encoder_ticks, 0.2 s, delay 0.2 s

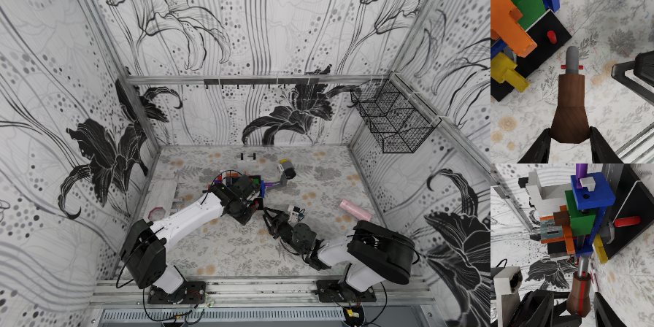R joints 55 90 14 68 14 100, 248 -25 132, 76 64 -12, -18 2 -98, 42. L joints -45 88 71 -55 4 -6, 237 63 140, 20 -24 -95, -64 -76 6, 37. Camera -129 58 895, 64 0 -77, -1 -100 -1
2673,3078,2212,2821,2213,3189,42,1539,3052,2853,1421,2091,1984,37

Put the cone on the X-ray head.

2673,3078,2213,2821,2213,3189,42,1545,3071,2887,1456,2112,1985,0
